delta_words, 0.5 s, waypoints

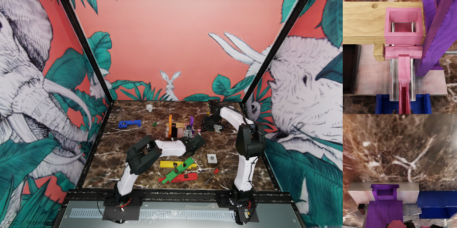R 217 787 522, -39 92 2, -5 0 -100, 13. L 112 811 465, 4 65 76, 100 0 -5, 9. Camera 874, 1 77 64, 100 -1 0

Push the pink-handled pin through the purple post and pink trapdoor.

R left 20 down 1 away 3 tipaway 0 close 13 L right 0 close 2
